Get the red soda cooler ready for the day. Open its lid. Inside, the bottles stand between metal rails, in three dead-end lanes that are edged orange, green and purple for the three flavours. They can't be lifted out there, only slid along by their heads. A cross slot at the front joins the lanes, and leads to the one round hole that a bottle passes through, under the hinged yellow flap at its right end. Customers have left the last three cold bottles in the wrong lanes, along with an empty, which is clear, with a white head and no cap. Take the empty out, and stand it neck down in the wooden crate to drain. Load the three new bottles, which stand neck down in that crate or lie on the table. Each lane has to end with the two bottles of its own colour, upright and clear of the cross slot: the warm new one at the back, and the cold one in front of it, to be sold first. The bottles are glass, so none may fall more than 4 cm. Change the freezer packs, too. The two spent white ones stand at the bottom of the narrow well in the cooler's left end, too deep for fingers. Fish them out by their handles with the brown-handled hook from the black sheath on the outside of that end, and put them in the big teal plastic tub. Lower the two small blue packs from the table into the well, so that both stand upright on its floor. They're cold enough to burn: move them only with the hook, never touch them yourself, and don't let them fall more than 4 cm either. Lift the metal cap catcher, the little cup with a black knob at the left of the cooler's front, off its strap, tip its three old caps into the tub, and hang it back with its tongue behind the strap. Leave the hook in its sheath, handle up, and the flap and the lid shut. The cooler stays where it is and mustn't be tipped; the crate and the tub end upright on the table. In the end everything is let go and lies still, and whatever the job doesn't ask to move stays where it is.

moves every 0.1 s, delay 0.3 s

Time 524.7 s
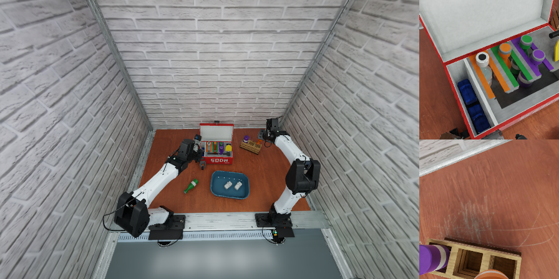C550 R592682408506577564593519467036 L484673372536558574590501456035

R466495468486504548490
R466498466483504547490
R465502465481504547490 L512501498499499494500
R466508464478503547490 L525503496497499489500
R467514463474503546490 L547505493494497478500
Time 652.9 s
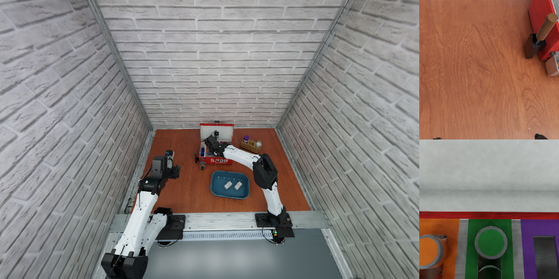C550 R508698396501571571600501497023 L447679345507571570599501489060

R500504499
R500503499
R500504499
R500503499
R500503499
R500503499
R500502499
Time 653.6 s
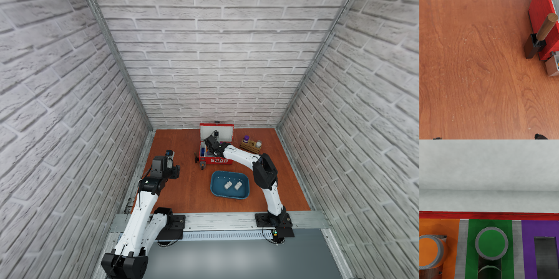C550 R508698396501571570600501498023 L447679345507571570599501489060

hold
hold
hold
hold
R500500500501500500522
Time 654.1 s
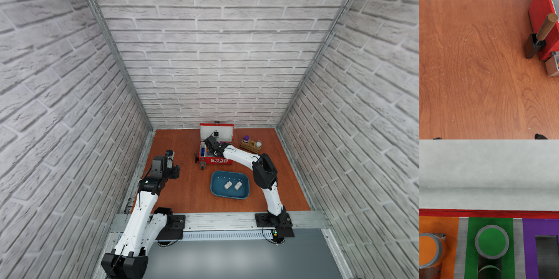C550 R508699396501571570600501499023 L447679345507571570599501489060

R500500500501500500522
R500499500501500500519
R501499500
R502499499
R502499499
R501487495 L509508502502500494500
R500473492 L518516503504499488500
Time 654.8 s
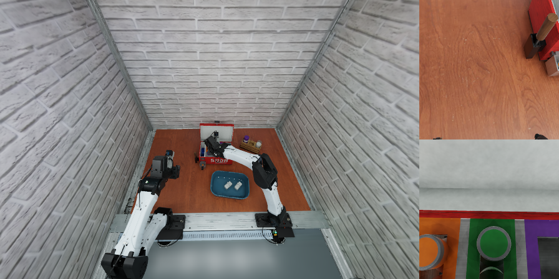C550 R508699396500571571600501499043 L447679345507571570599501489060

R509454493502497496500 L535532506506499477495
R516435496505494495500 L548540509508498468495
R530425501508492494500 L554539513507497462490
R542422505510493494500 L554532516507496459493
R561440510507499499505 L551520519505494460494
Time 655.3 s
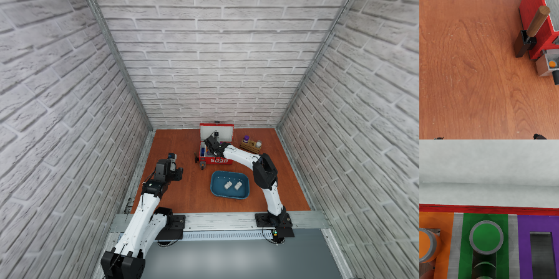C550 R510698395502572569600497500043 L452687344515569571599491489058

R573464510503504503505 L549515519504494461500
R578492511498509508507 L545511520501493465500
R576506513497512513505 L541507521501492467500
R568519517498513511500 L533497524504493474500
R561526522499513509500 L525490526507495481500
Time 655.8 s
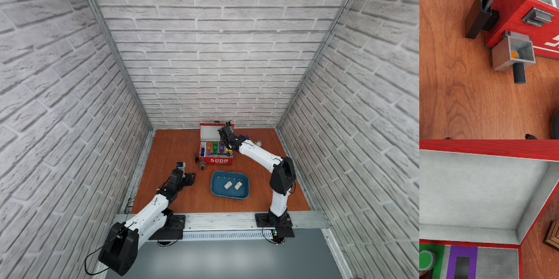C550 R531677399505566575600494499048 L471709346537562570588453494047

R546527524501511506500 L515483521508496487500
R534528526501509504500 L509482514507498491500
R519527522501506502500 L507483509506499493500
R512524516500504502500 L505488506504500496500
R504512510 L504491505503500497500
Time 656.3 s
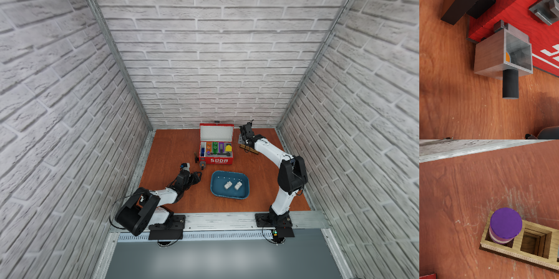C550 R563687407517571569597499477052 L480715351545555571577436501047

R499503507502501502500 L503494503
R496500505 L503495503
R496501503 L502496502
R496502502 L501498501
R496502502
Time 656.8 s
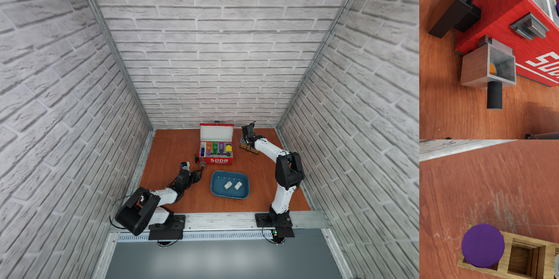C550 R569694411521571567596498472052 L481712353546550573574433499047

R496502502
R497502501
R497500501
R497498501
R497498501
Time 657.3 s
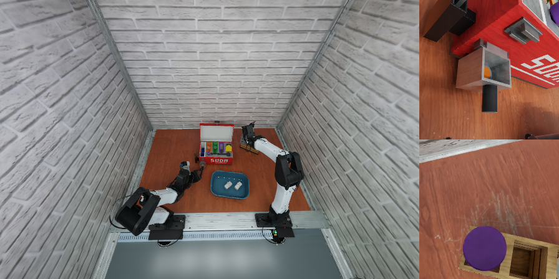C550 R569695412521571567596499471052 L481711353547549574573432499047

R497498500
R498498500
R499498501
R499498501
R500498501
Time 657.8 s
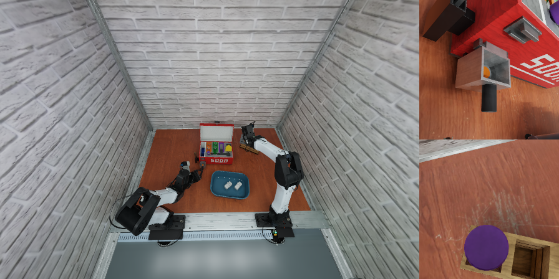C550 R568695412521571567596499471052 L481711353547549574573432499047

R500498501
R500498501
R500498501 L506503506
R500498501 L512506513
R500498501 L516510519
L517509522
L512507522503498498500
L507506521504498498500
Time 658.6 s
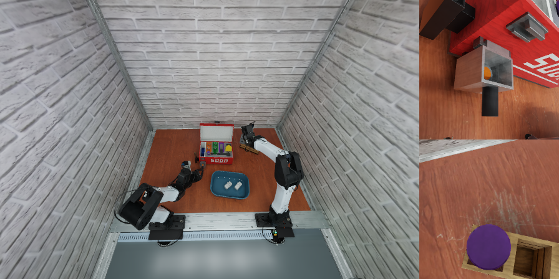C550 R568695412520571568596500472052 L483714355547551572574433499047

L503501514504498498500
L500497509504498498500
L500494505503498499500
L499496503502498499500
L498498502
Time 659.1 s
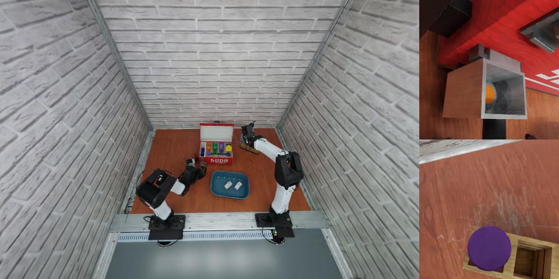C550 R568695412520571568596500472052 L488719361548551571574433499047

L497499502
L497500501
L498501500
L499501499
L499502499
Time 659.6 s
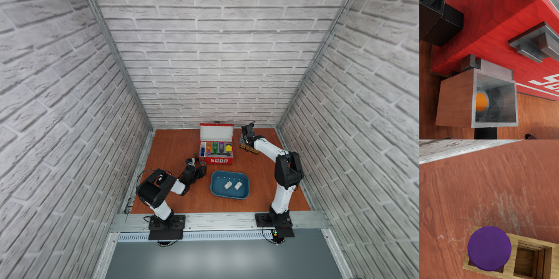C550 R568695412520571568596500472052 L488717362548549573573432498047

L499503498
L499503498
L499503498
L499503498
L499503498500501501460
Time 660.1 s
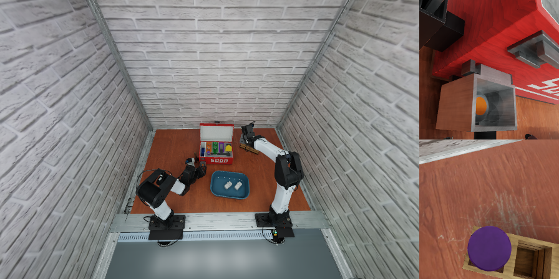C550 R568695412520571568596500472052 L488717363547548574573432499047

L500503498500501501460
L500502498500501501473
L500501499500501501488
L500501499500501501488
L500501499500501501488
hold
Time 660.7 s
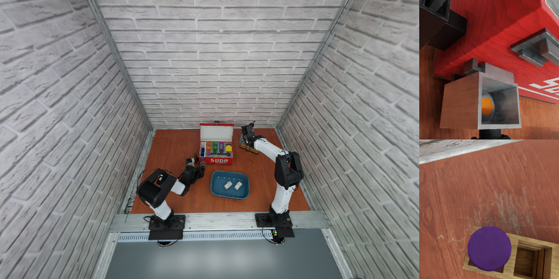C550 R568695412520571568596500472052 L487717363547549574573432499014

hold
hold
hold
L501497501501500500490
L502493503502500500490
L502487503
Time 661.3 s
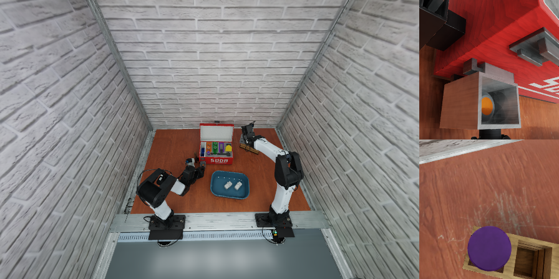C550 R568695412520571568596500472052 L487717363547549574574432498014

L502481504
L502481504
L502484504
L503488504
L503489505
L503489505
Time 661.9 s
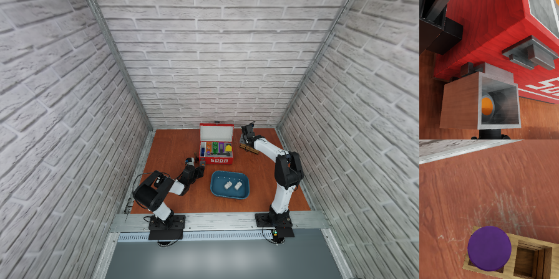C550 R568695412520571568596500472052 L487715363546549574574433498014

L503489505
L503490505
L503490504503500498490
L503491504503500498490
L503492504
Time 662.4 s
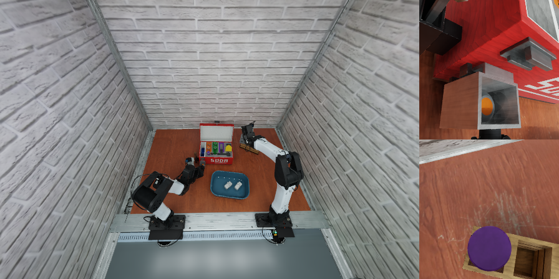C550 R568695412520571568596500472052 L487715363546550574575434499014

L502493504
L502493503
L502494503
L502494503
L502495503
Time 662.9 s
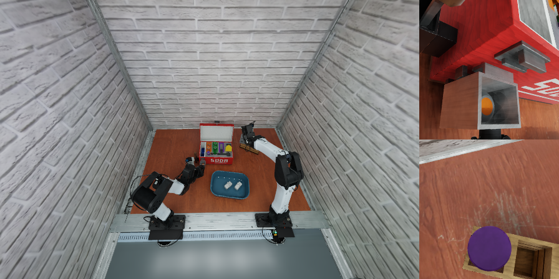C550 R568695412520571568596500472052 L487714363546549574574433498014

L502495503
L501495503
L501495503
L501495503
L501496503
L500496503
L500496503
L500496503
L500496503
L500496503
L500496502
L501496502
L501496502
L500497502
L500495502
L500493502
L501493502
L501493502
L500494502
L500495502
L500495502
L500495502
